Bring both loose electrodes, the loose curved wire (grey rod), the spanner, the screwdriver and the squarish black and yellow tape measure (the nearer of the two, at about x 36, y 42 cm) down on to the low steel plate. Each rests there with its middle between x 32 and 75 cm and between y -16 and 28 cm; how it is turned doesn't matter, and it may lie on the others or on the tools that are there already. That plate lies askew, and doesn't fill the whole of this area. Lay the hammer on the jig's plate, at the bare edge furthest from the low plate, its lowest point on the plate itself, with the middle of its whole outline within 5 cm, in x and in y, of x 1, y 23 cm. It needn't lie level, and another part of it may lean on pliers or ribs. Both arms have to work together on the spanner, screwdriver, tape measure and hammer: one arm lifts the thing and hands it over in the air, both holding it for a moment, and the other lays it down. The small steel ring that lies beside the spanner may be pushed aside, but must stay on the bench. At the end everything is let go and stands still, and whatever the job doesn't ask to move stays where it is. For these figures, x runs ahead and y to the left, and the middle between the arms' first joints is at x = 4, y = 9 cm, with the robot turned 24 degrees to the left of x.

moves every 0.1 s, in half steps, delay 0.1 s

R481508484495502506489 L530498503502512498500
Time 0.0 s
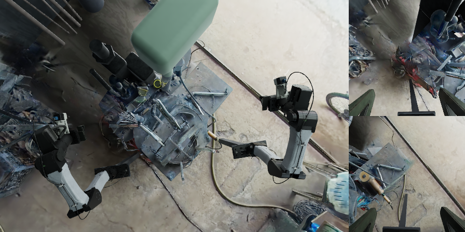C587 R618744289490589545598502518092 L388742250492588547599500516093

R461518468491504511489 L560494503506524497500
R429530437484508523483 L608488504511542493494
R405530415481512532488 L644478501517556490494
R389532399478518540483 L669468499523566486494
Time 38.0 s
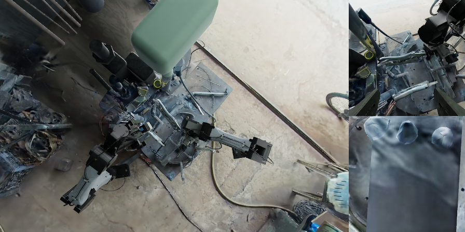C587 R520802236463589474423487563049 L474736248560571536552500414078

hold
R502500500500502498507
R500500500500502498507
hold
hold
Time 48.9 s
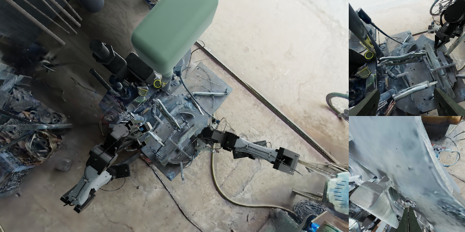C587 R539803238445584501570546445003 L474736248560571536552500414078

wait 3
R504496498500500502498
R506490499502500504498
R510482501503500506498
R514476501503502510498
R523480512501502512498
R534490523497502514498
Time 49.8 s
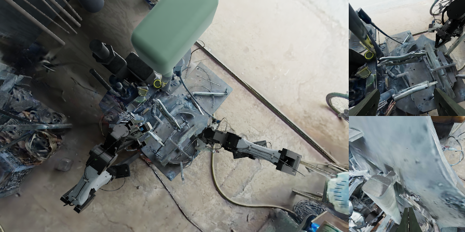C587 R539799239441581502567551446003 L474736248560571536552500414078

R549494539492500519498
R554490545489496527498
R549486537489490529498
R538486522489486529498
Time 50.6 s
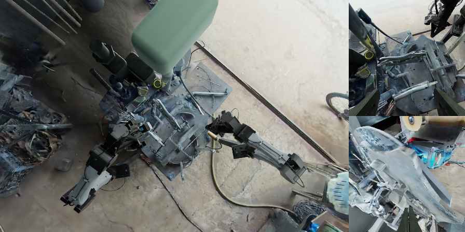C587 R549796251428570499556557441003 L474736248560571536552500414078

R505500488497494506498
R507500491497496506498
R505500494
R502500496
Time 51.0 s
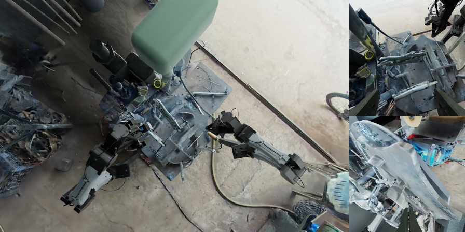C587 R550796249427568497556558441003 L474736248560571536552500414078

hold
hold
hold
hold
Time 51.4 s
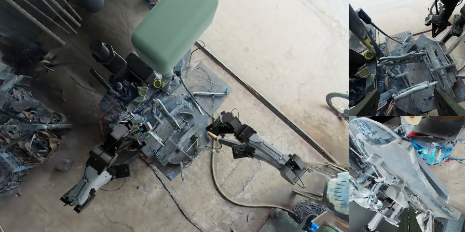C587 R550796249426567496556558441003 L474736248560571536552500414078

R511498515489500509498 L496510526499494506500
R524494528480500520498 L491522553501488512500
R539498554463504535498 L487540595500480524500
R548502565448504545498 L478552627503474532500
R554522585436514544498 L469566646503468536500
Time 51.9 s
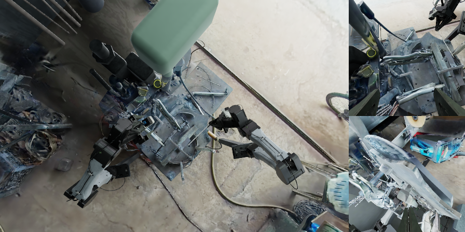C587 R557798260418557495542554427003 L474742259551577538557502418078

R555526605434524542498 L462576651501466538500
R547536623441528531498 L453588644495462534500
R544552629446530519498 L449596638493460530500
R541576626452528502498 L447608622488456521505
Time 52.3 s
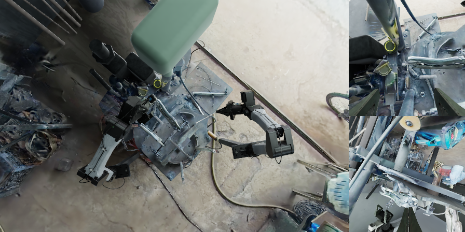C587 R568808279410542494519527406003 L470758282530586541569510428078

R541594622453528490498 L448614612487454515505
R542612616454526478498 L453606594489458509500
R544630612455526468498 L458594581489462505500
R545644605458524458498 L470570560492472499500
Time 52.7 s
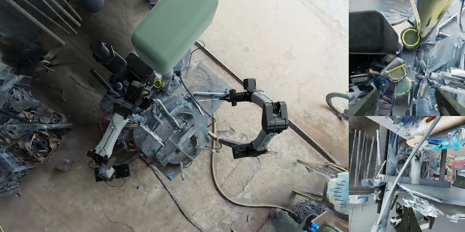C587 R573822296411546497508508401003 L464777295516592536580509441082

R545652599458524452498 L480550546496478498500
R544660590461522446498 L487524531500486496500
R544668586463522442498 L494506522502490498500
R545670580467522439498 L495500516502494498500
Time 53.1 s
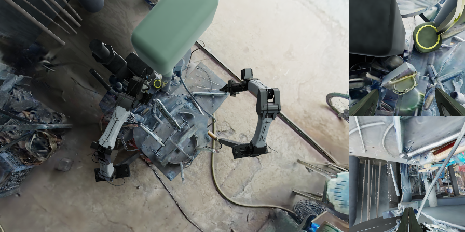C587 R580847315424565495496488401003 L462785300513593534585507448082

R545672574472520437498 L495500514
R541656560477518440498 L495500514
R536642547483516444498 L493502513
R522610528486512455498 L495502512
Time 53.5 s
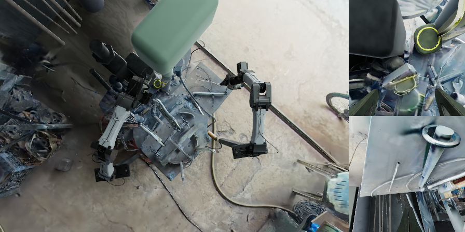C587 R588871328444583494483482403003 L462785301513593535586507449082

R515590515489510463498 L495502508
R508558503490508473498 L498500504
R503538494492506481498
R499526490493504487515
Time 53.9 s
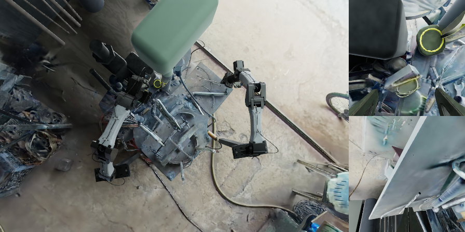C587 R590879331454589494478482404003 L461786302513593535586507450082

R495522489493502491515
R493522487493502491511
R493522489493502493500
R493520485493500493500
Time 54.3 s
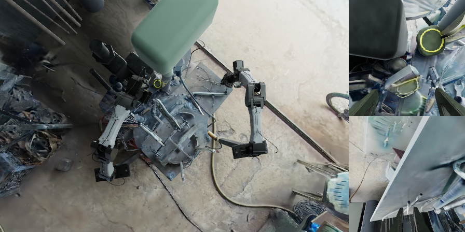C587 R590880331456589494477482404016 L461786302513593535586507450082

R497516488494500495500
R503508494
R502500502
R502498504
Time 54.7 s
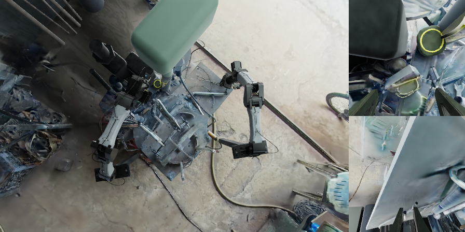C587 R589882330458590491477480405016 L461786302513593535586507450082

hold
hold
hold
hold
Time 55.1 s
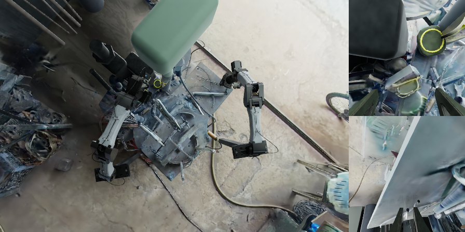C587 R589881330458590492477480405016 L461786302513593535586507450082

L499524506498484502500
L497550512496470504500
L497568514491462505500
L497582508488460505500
L500558504490472503500
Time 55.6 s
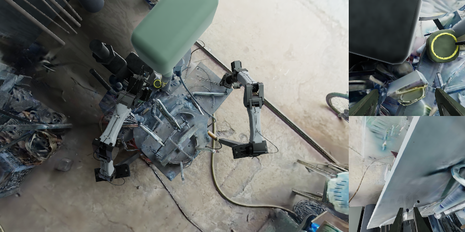C587 R589882330458590492477480405016 L459793305505594535593508464082

L506524501496484502500
L510502499500494500500
L512498499
L510502497500500500460
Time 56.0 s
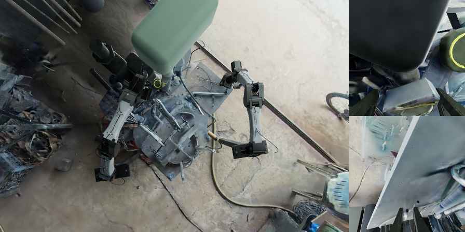C587 R589882330458590492477480405016 L458796306503594534595508471082

L512502497500500502460
L508502497500500502475
L504502498500500502474
R508486501 L502502498500500500474
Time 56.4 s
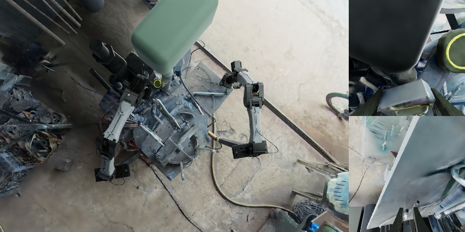C587 R589882330458590492477480405016 L459796305502594534595508471067

R516470501
R497444492507486509500 L502504498
R481416488515472515500 L502504498
R459368488526454528500 L503496492
